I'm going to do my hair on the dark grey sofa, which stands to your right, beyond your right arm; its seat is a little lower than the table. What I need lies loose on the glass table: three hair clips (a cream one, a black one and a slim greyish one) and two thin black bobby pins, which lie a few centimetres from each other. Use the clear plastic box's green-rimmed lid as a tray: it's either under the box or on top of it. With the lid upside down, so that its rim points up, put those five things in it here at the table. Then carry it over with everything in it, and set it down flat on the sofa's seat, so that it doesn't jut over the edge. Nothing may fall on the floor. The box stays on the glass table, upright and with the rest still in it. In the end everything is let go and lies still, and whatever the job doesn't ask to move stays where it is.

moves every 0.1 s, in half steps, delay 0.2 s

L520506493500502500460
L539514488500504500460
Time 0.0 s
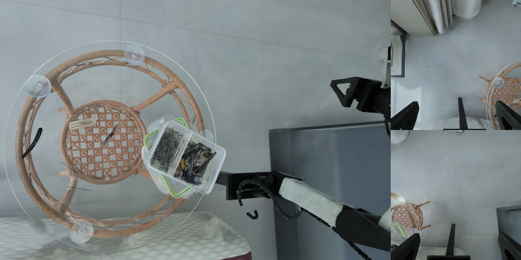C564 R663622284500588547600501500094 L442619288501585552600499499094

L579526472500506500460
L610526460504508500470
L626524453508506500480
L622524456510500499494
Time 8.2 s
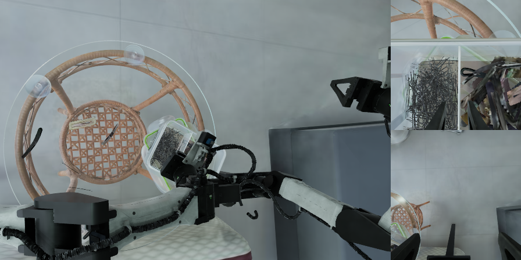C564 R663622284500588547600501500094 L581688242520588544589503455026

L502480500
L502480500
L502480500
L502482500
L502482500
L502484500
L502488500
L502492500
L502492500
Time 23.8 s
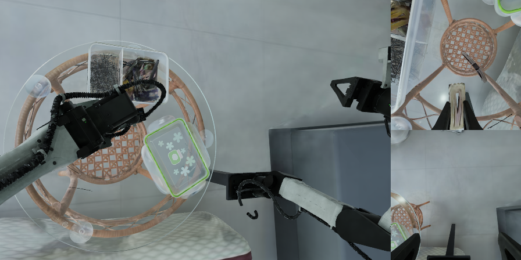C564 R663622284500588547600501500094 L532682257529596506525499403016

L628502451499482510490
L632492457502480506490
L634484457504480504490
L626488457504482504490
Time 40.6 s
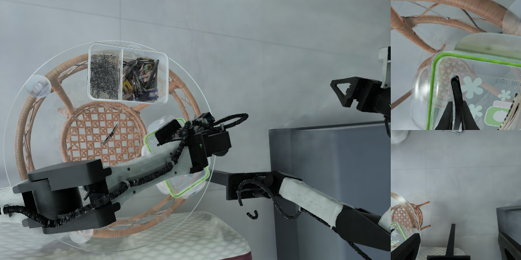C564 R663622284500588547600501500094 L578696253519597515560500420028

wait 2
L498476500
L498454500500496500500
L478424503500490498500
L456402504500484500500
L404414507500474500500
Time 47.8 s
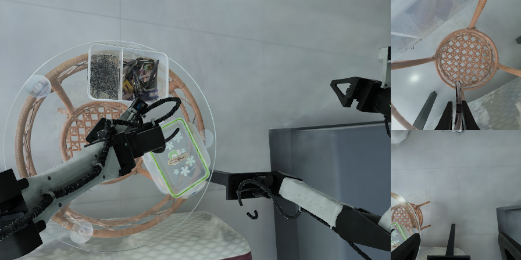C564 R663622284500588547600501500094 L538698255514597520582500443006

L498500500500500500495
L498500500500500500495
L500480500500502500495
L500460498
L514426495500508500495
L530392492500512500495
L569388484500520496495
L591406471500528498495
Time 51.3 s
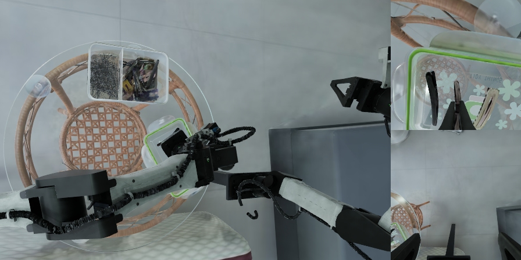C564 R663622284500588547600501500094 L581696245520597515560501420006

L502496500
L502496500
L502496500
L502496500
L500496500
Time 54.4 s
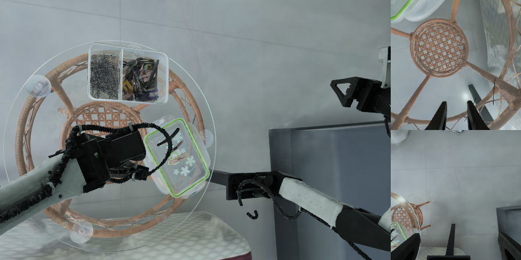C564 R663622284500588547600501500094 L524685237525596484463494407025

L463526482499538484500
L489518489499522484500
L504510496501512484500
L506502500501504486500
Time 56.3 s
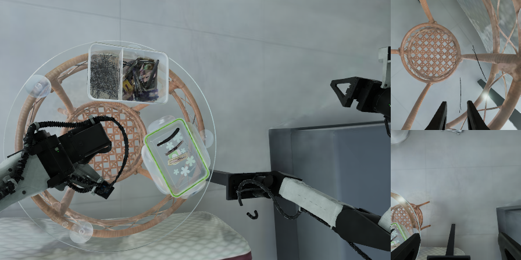C564 R663622284500588547600501500094 L515692234526594477440498420025

L500494498
L500494498
L500494498
L498494498
L498494498
L498494498
L498494498
L498494498
L500492498
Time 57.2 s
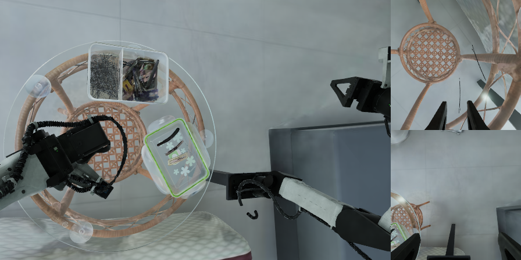C564 R663622284500588547600501500094 L515692234527594477440497420025

L502490500
L504492500
L502500498
L502508496
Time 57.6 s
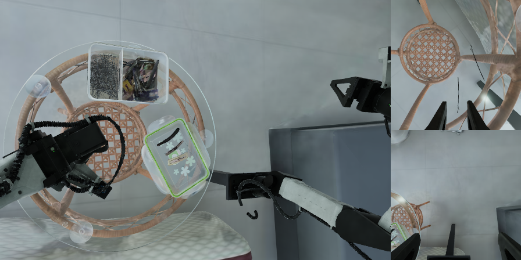C564 R663622284500588547600501500094 L515692234528593476440497420025

L500514496
L502516494
L504518496
L506518496
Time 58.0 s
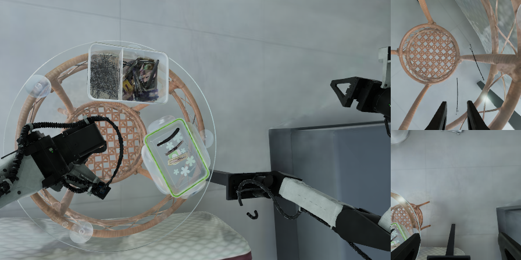C564 R663622284500588547600501500094 L514693234528593476440498420025

L504516496
L504518496
L502524496
L500522496
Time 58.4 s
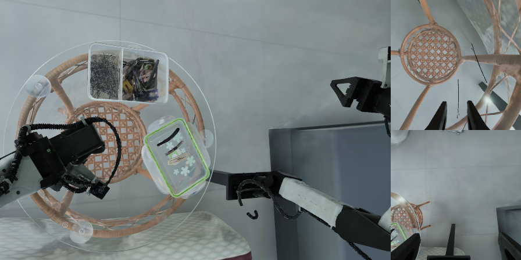C564 R663622284500588547600501500094 L515694234530593478440500420025

L500518496
L500512496
L500512494
L500512494
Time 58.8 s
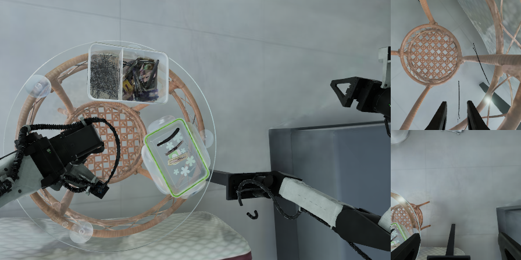C564 R663622284500588547600501500094 L515696234530593478440500420025

L498512494496498504500
L498512494496498506500
L498512494496498506500
L498512492496498506500
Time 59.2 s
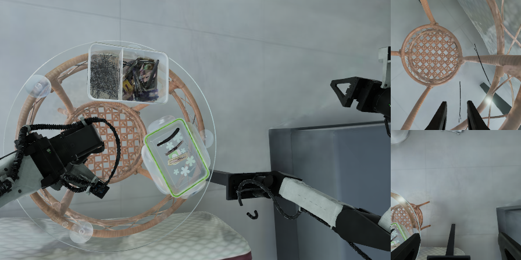C564 R663622284500588547600501500094 L515696234530593478440500420025

L498510494496498506500
L498510494496498504500
L498510494496498504500
L498510494496498504500
L498510494496498504500
L498510494496498506500
L498510494
L498508496
L498506496
L498506496
L500506496
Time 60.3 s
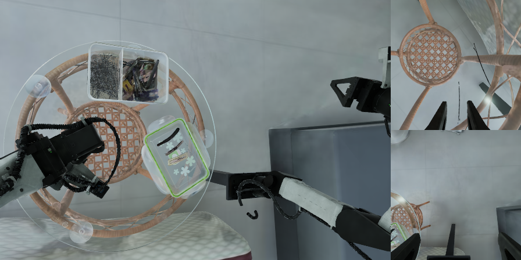C564 R663622284500588547600501500094 L515697234530593477440499420025

L500506496
L498506496
L498506496
L498506496
L500506496
L500506496
L500506496
L500504498
L500510498
L500516498
L500514498
L500512496
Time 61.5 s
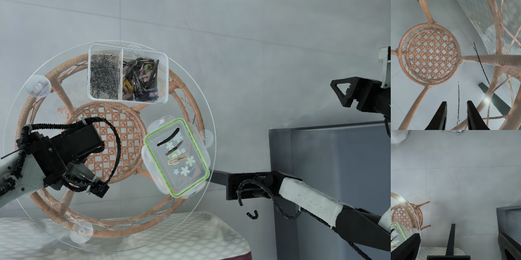C564 R663622284500588547600501500094 L515697234529593477441499420025

L498510496
L498510496
L496510496
L496510496
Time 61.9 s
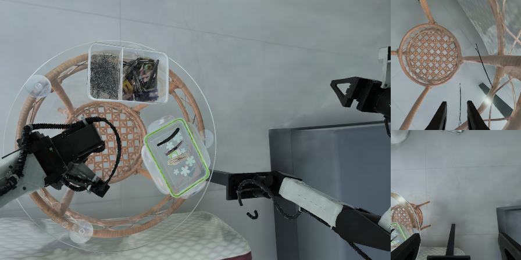C564 R663622284500588547600501500094 L515697234530593477441499419025

L496510496
L496510496
L496510496
L496510496
L496510496
L496510496500500504474
L494510496500500504474
L494510496500500504490
L490510495
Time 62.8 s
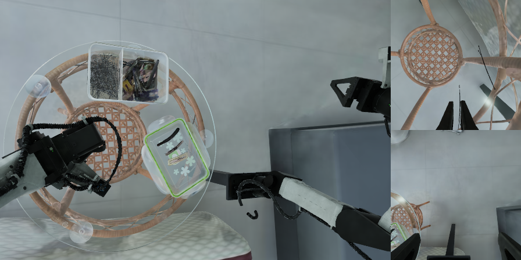C564 R663622284500588547600501500094 L516697234531592477441500419001

L490510495
L488510495498500506500
L488488495498496506499
L488466495498494506499
L504430494500484506499
L520392495500476504499
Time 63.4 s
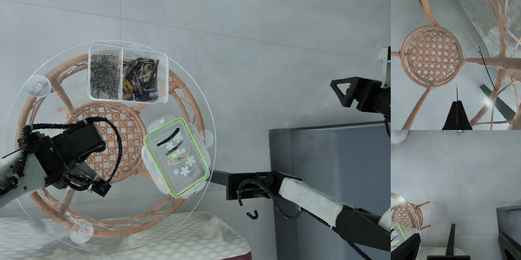C564 R663622284500588547600501500094 L516697234531592477442499419001

L566388501504464500499
L590408501504454502499
L612452498502444506499
L630486499501436510499
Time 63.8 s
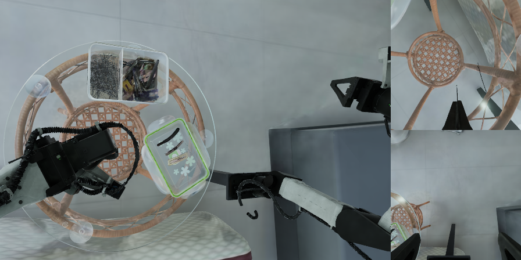C564 R663622284500588547600501500094 L525683232536591480451500413001

L646500504503430510499
L661496512504426502499
L673484517508426494499
L675480519510426491499
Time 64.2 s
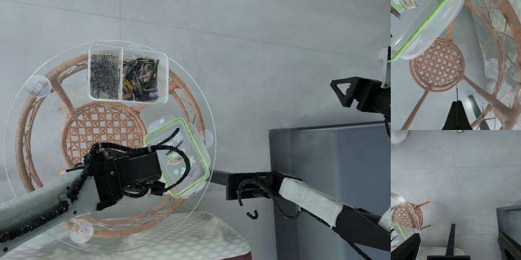C564 R663622284500588547600501500094 L545685229531594487475494403001

L669484515510428493499
L655492514508432498499
L619506514508440502499
L591518515508446504499
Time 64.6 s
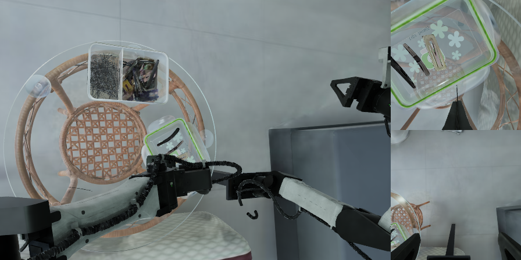C564 R663622284500588547600501500094 L575685228537593498506495400001

L555532515508456508499
L539540516508466506499
L517540515508478506499
L507536516508484504499
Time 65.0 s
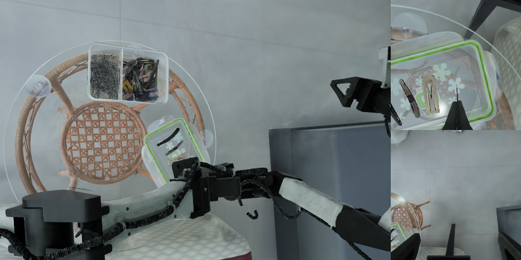C564 R663622284500588547600501500094 L589691227536593505526495404001

L507520514510490499499
L509510514510492497499
L511506513510494495499
L509508512510496497499
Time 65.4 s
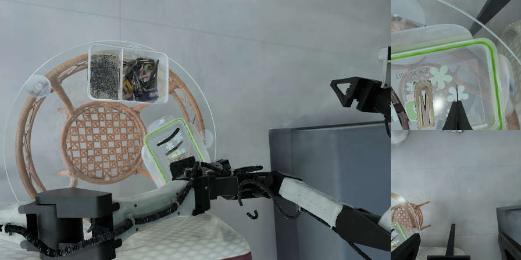C564 R663622284500588547600501500094 L588695228533594506530496405001

L509508512510496497499
L509506512510496497499
L509506512510496497499
L507506512510496497499
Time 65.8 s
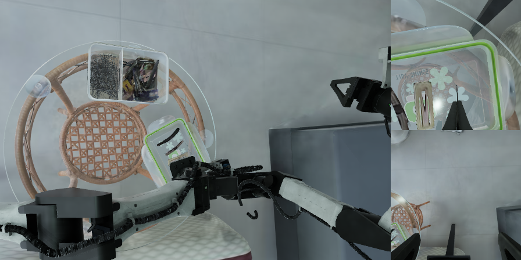C564 R663622284500588547600501500094 L589695228533594506531495405001

L507506512510496497499
L505506510510498499499
L504504508508498500499
L506504506508498500499
L506504506506498500499
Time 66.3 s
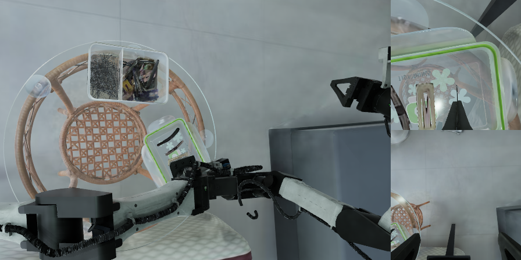C564 R663622284500588547600501500094 L589696229534594508532497405001

L506502506506498500499
L506500506506498498499
L506500506506498498499
L506500506506498498499
L506502506506498500499
L506500506506498500499
L504502506
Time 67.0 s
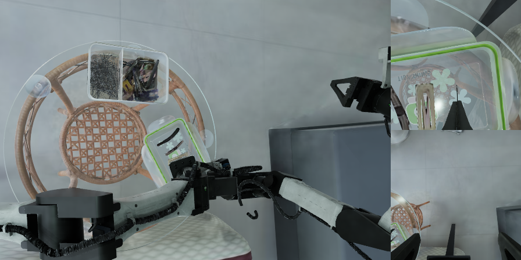C564 R663622284500588547600501500094 L589696229533594509532497405001

L506500506
L506500506
L506500506
L506500506
L506500506
L504500504
L502500504
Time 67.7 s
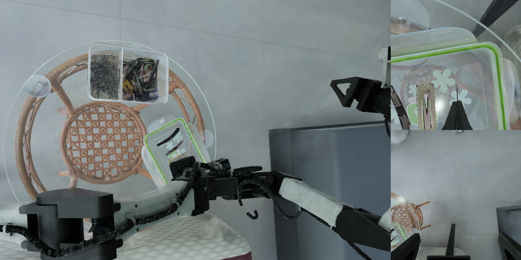C564 R663622284500588547600501500094 L589696229534594510532498405001

hold
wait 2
L500500502500500500525
L500500502500500500525
L500500500500500500518
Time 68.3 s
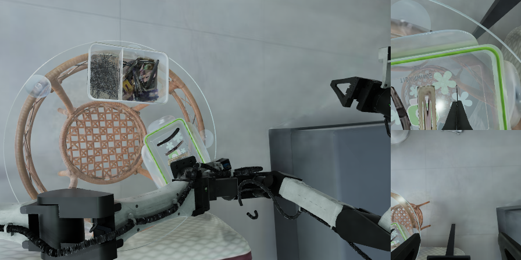C564 R663622284500588547600501500094 L589696229534594511532499405007

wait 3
L500478502500502500500
L500458502500504500500
L482430499500512500500
L464408496500518500500
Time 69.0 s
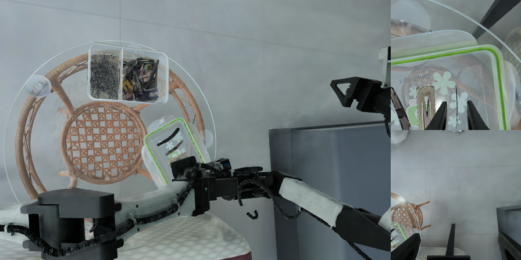C564 R663622284500588547600501500094 L590695229534593511532499405025

L419412492500526500500
L387406486500532498500
L369412483498538492500
L379422480497540482500
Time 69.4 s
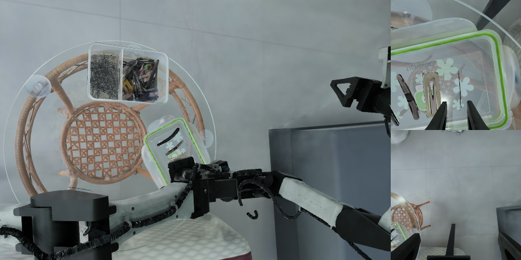C564 R663622284500588547600501500094 L578692228527596510525503403025

L379442480495542480500
L377454482495542480500
L381458484495542480500
L381458482495542480500
